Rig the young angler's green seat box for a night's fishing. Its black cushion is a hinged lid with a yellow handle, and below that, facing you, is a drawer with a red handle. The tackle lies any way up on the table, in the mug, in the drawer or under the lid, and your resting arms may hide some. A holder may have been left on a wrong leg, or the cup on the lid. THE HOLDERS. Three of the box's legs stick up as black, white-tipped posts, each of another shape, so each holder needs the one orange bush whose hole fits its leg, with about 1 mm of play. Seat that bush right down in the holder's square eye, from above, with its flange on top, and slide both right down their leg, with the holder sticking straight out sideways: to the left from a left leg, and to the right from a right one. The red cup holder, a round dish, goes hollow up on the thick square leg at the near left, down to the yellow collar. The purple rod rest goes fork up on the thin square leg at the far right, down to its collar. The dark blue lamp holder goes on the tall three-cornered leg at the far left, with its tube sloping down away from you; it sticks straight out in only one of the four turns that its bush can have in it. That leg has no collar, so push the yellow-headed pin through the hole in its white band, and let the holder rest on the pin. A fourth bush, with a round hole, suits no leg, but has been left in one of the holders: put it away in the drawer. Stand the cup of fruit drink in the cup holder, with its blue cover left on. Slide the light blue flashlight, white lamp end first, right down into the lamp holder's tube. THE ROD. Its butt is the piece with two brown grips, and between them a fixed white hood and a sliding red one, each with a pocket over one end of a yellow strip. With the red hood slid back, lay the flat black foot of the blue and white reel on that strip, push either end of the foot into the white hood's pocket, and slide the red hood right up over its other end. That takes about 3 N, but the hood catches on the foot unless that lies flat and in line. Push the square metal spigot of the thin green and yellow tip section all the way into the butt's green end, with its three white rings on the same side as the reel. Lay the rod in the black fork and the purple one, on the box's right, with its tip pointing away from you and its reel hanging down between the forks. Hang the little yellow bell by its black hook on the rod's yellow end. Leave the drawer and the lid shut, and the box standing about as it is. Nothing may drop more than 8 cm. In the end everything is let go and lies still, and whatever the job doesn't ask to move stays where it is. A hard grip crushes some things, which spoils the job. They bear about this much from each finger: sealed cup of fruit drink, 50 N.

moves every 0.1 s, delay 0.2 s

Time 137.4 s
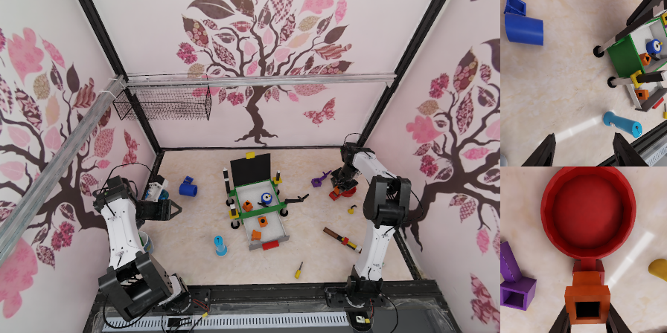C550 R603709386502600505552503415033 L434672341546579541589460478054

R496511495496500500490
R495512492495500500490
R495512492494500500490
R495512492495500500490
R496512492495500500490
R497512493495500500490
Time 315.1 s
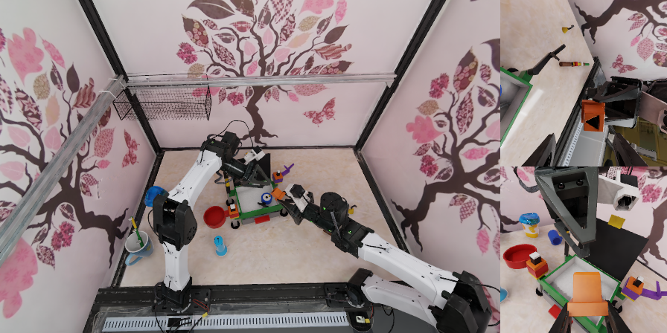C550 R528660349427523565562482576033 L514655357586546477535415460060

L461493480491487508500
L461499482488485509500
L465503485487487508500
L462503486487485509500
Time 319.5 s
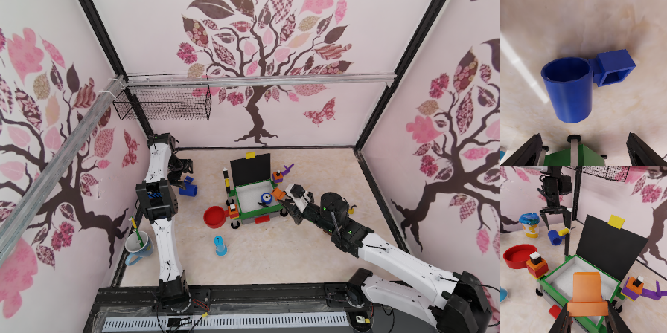C550 R528660349427523565562482576033 L430698395524597503522491597080

L495515491493497501500
L496513490493497501500
L496511490493498501500
L496510490493498501500
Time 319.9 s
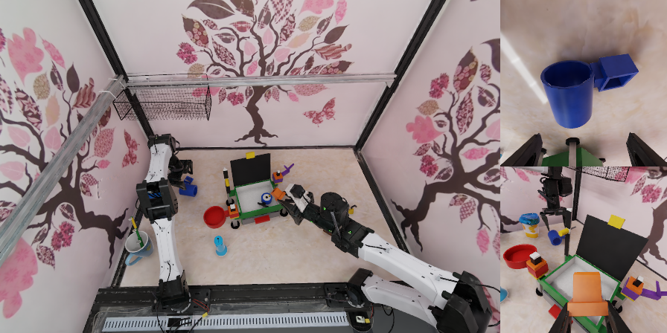C550 R528660349427523565562482576033 L429700396524597503521492597080

L496510489493498501500
L497508490494498501500
L497505491495498501500
L498502493497499500500
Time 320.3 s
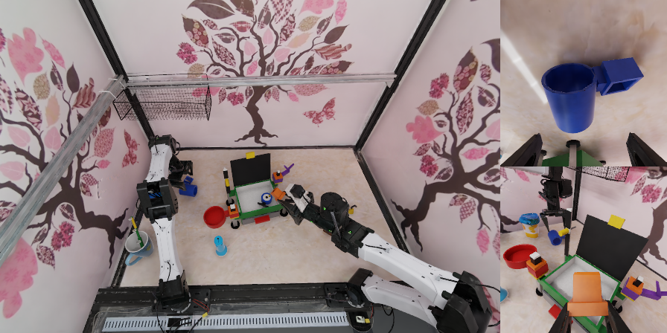C550 R528660349427523565562482576033 L429702395523597501520494598080

L500501496
L500500498
hold
L501498501
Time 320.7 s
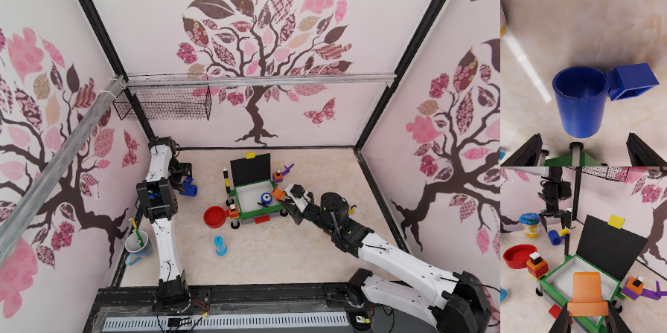C550 R528660349427523565562482576033 L428703393523597498519498598080

L501498501
L501498501
L501498501
L501498501
L501498501
L501498501
L500498502
L500497502
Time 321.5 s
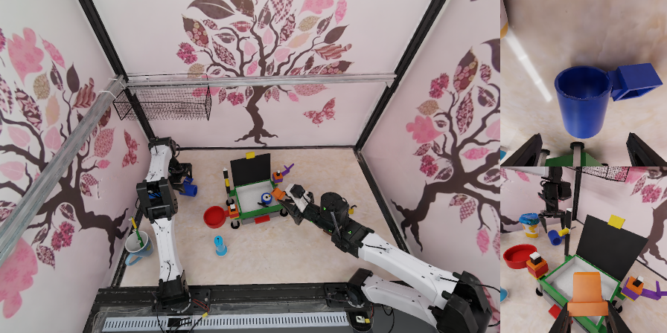C550 R528660349427523565562482576033 L428703393523597497519499598080

L500498502
L500498502
L500498502
L500498501
L500498501
L504507500
L508516500500501501500
L509515499
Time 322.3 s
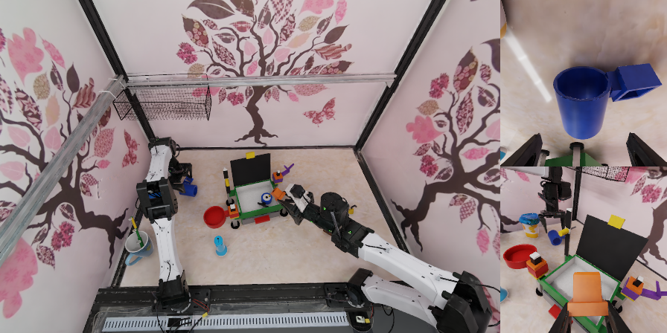C550 R528660349427523565562482576033 L428703393523597498519498598080

L507513502501500501500
L506509504
L504509502
L503507502502498501500
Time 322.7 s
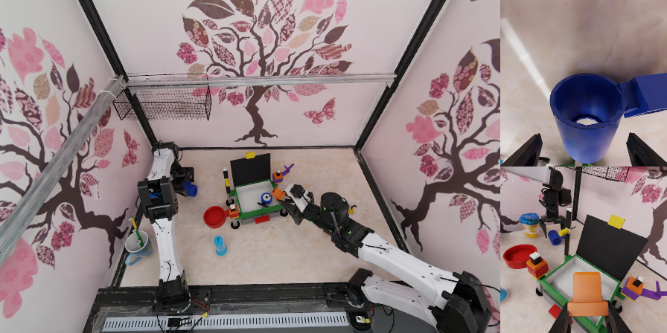C550 R528660349427523565562482576033 L430710392523597495519501598080

L503505502
L503500503
L504500502
L504500502501500500500
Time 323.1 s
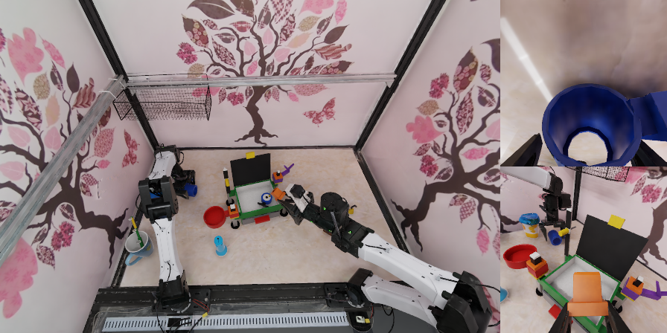C550 R528660349427523565562482576033 L430714391523597495518501598080

L504502500
L504503500
L504503500
L504502499
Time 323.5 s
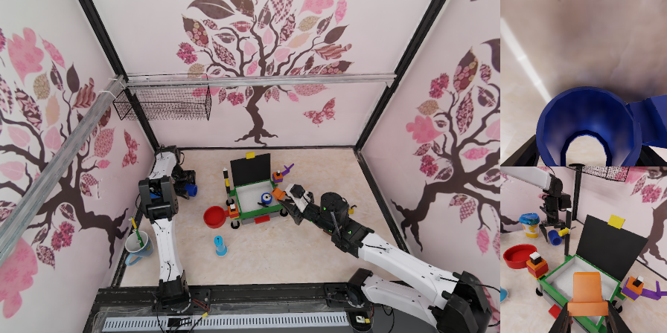C550 R528660349427523565562482576033 L430715392523597496518500598080

L504501499
L504501499
L504500499
L504500499
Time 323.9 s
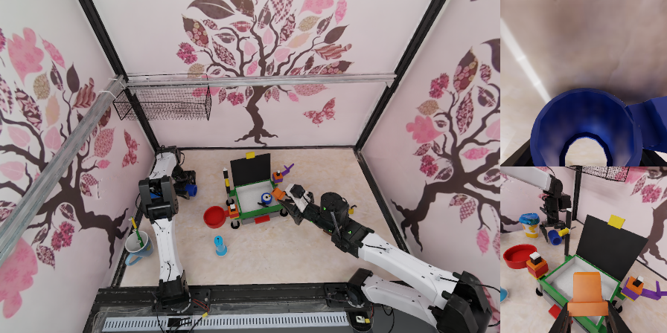C550 R528660349427523565562482576033 L430716392523597497518499598080

L503500499
L502500499
hold
hold
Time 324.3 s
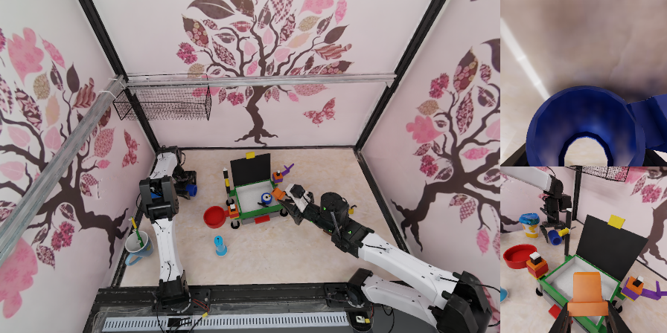C550 R528660349427523565562482576033 L431716392523597496518500598080

L500499499500499500460
L500499499500499500460
L500499500500500500460
L500498500500500500460
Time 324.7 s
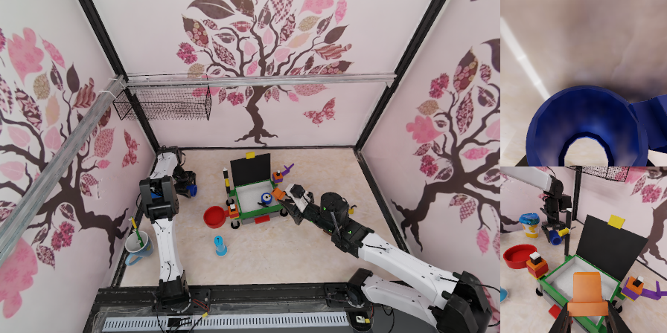C550 R528660349427523565562482576033 L431716392523597496518500598060

L500498500500500500460
L500499500500500500460
hold
hold
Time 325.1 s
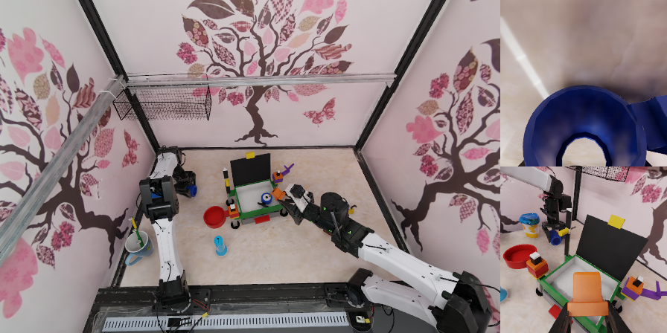C550 R528660349427523565562482576033 L431716392523597496518500598058

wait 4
L503490501498500500490
L506481503497500500490
L506476511503504505490
L505484514506508509490
L503497512507511514490
L500495517511513517490
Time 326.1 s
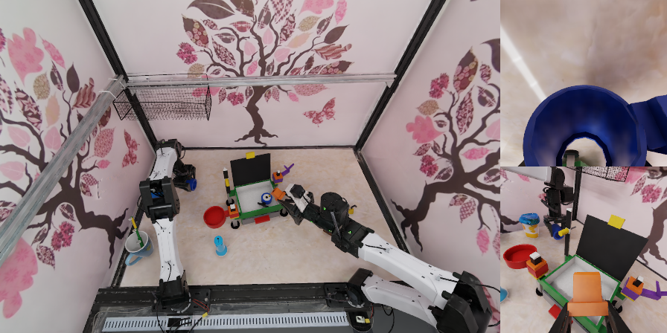C550 R528660349427523565562482576033 L432707395521598500519496598058

L496491523516514519490
L494487528519515520490
L493486531521515521490
L493487533521515521490
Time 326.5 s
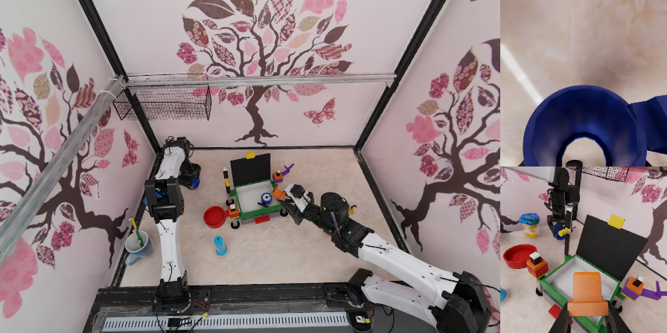C550 R528660349427523565562482576033 L435707397507600505531493595058

L493489535521515522490
L493489537521515522490
L493489537522515522490
L493488538522515522490
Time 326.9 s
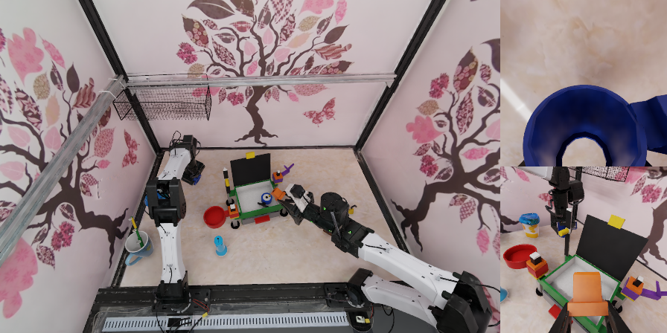C550 R528660349427523565562482576033 L436704402492598520546486588058

L493487539523515522490
L493485541524514522490
L494485541524514522490
L494483541524514522490
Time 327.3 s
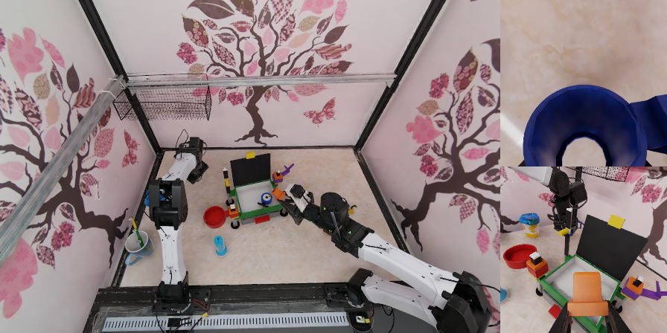C550 R528660349427523565562482576033 L437705408480591535561484577058

L495482539524512520490
L495480537523511518490
L496482535521510517490
L497484534520510516490
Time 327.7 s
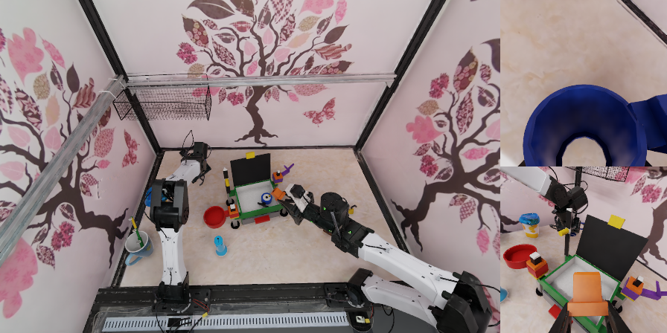C550 R528660349427523565562482576033 L437707413471582550574486566058

L498489532519509515490
L498496529517509515490
L498496529517509515490
L498497528517509515490
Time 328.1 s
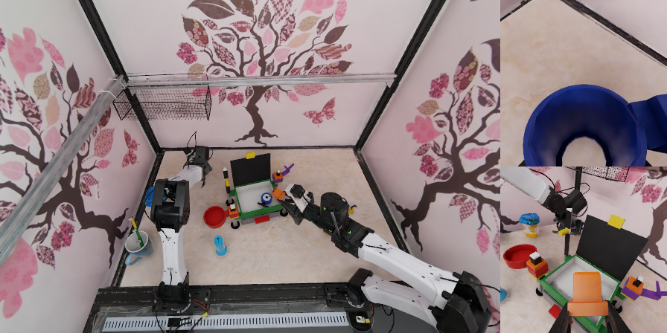C550 R528660349427523565562482576033 L437708418468572562582488556058

L499500527517509515490
L499503526516508514490
L500505525515509514490
L501503525516509513490
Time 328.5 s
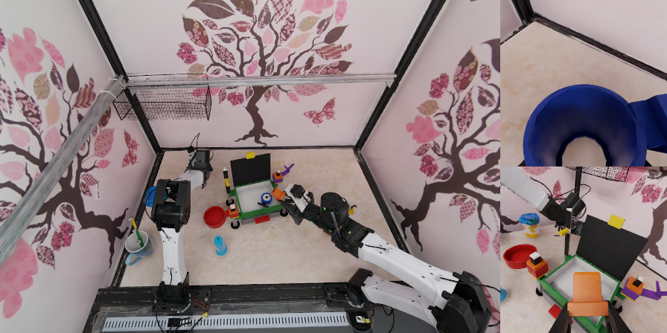C550 R528660349427523565562482576033 L437707423467561572588491547058

L501501524516509514490
L501500524517509514490
L501504521515507511490
L500507517513505508490
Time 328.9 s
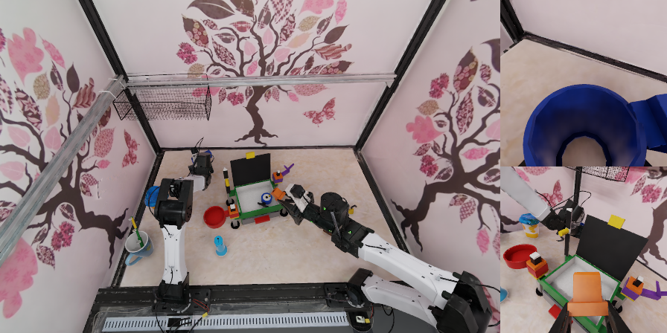C550 R528660349427523565562482576033 L437710427467550580592497539058

L500508513512504506490
L500508510511503504490
L500507509509503503490
L500507508509502502490
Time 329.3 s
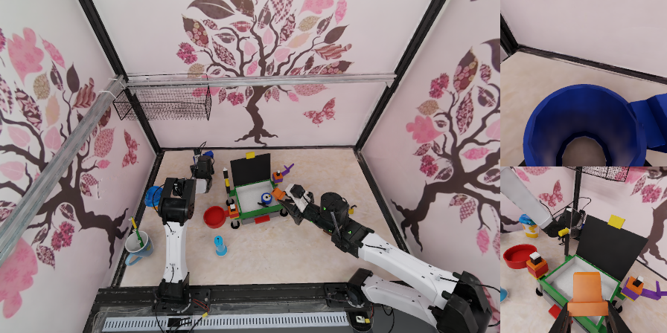C550 R528660349427523565562482576033 L437713431468543585594501535058

L500508508509502502490
L500508507508501502490
L499508506508501502490
L499506506507501501490
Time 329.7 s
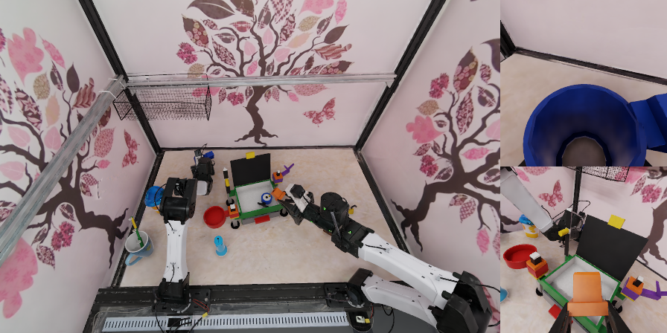C550 R528660349427523565562482576033 L438714432468539586594501534058

L499503505507501501490
L499503505507501501490
L499502504506501501490
L499504504506501501490
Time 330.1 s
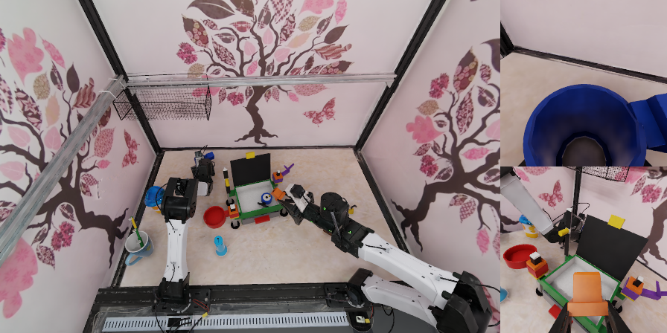C550 R528660349427523565562482576033 L438716432468538587594500534058

L499504503505501501490
L499504503505501501490
L500503503505501501490
L500499503505501501490
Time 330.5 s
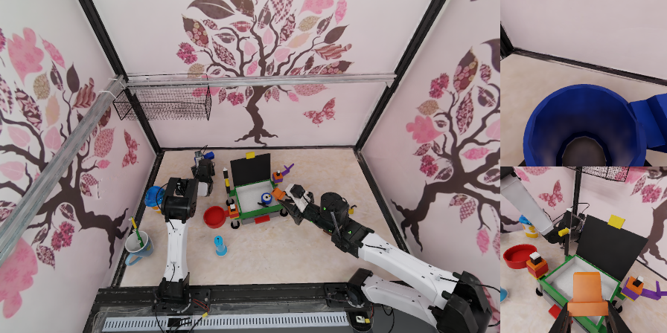C550 R528660349427523565562482576033 L438716432469537587594500534058

L500496503504501501490
L500495502
L500495502
L500496501
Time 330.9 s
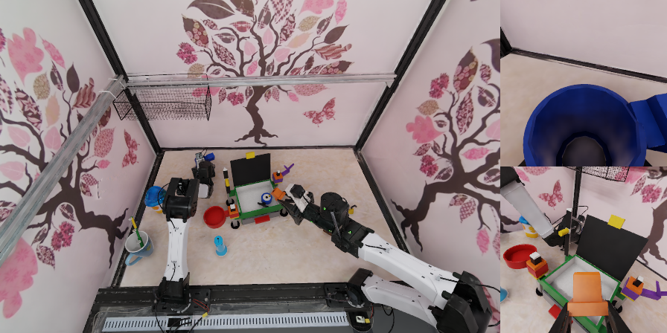C550 R528660349427523565562482576033 L438717433469534589594500533058

L500497501
hold
hold
hold
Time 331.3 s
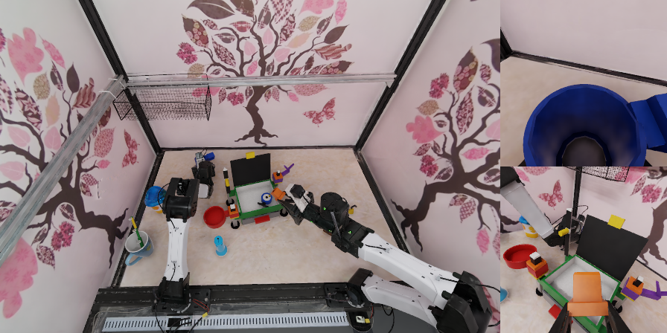C550 R528660349427523565562482576033 L438717433469533589594500533058

L500499500500499500524
L500499500500499500524
L500499500500500500521
hold
hold
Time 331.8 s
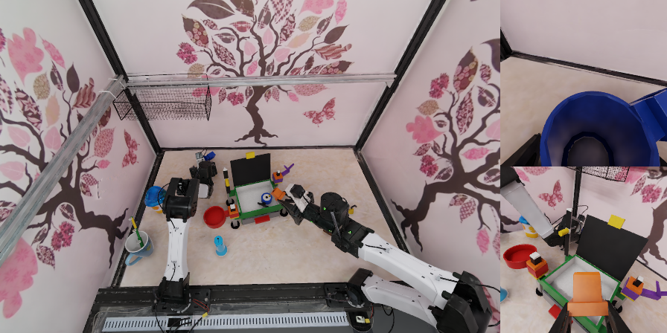C550 R528660349427523565562482576033 L438717433469533589594500533080

hold
hold
hold
hold
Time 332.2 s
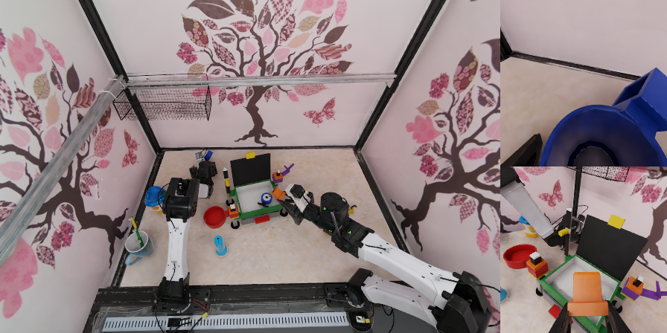C550 R528660349427523565562482576033 L438716433469533589594500533080

hold
L506489491501499499500
L512479483503499499500
L512475474503498498500
L514468473506498498500
L510464476505497498500
L505467477503497499500
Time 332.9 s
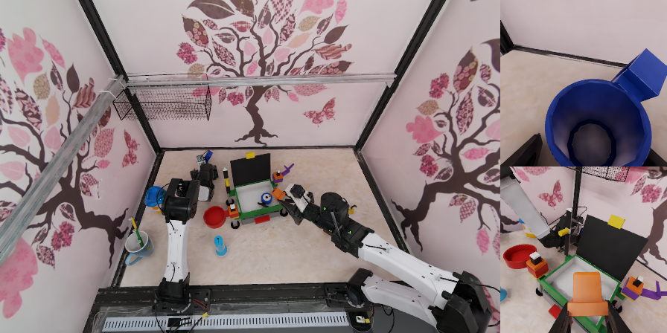C550 R528660349427523565562482576033 L441716427470535589595501532080

L501452488503498499500
L499440497504499498500
L491446496502506500500
L484457493500513501500
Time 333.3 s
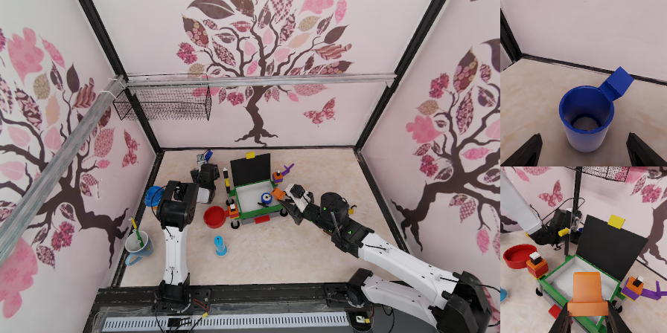C550 R528660349427523565562482576033 L443706422470532590595500532080

L484469492501520502506
L486478492501524503506
L497486494502528503500
L506486496503530503500
